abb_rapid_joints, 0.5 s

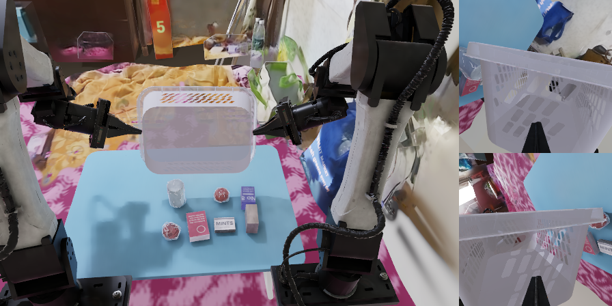R joints -10 109 64 -51 -63 17, 329 -139 202, 12 89 -45, -44 -35 -83, 0. L joints 11 109 65 -51 66 -24, 334 138 208, 13 -90 -41, 55 -27 79, 0. Camera -249 0 666, 73 -9 -67, -9 -100 4
T_ROB_R: MoveAbsJ [-10.5,109.0,64.1,-50.7,-63.4,16.6], vmax, fine, tool0;
T_ROB_R: g_MoveTo 0.0;
T_ROB_L: MoveAbsJ [11.0,109.5,65.0,-51.2,65.8,-23.9], vmax, fine, tool0;
T_ROB_L: g_MoveTo 0.0;

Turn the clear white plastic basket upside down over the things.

T_ROB_R: MoveAbsJ [-13.8,99.3,53.9,-61.8,-68.4,55.9], vmax, fine, tool0;
T_ROB_L: MoveAbsJ [7.1,101.5,57.7,-60.5,68.7,-63.1], vmax, fine, tool0;
